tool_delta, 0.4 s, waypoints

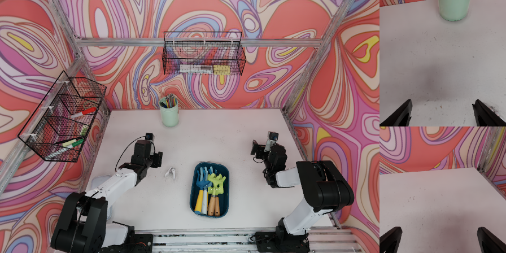R 375 787 538, 11 31 94, 99 3 -13, 96. L -183 782 469, 3 68 73, 99 9 -12, 80. Camera 887, 0 77 63, 100 0 0

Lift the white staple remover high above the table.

L474565477489432509493
